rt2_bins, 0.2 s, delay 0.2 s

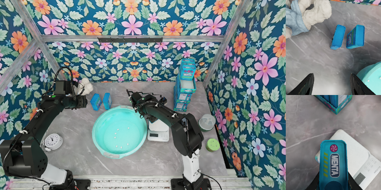R 367 -141 123, 38 -38 -84, -80 -60 -9, 33. L 407 295 195, 58 -8 -81, 1 -99 10, 61. Camera -112 -61 905, 63 -1 -78, -1 -100 0

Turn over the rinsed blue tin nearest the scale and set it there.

0 128 128 124 128 128 128 193 130 130 128 134 128 128 91
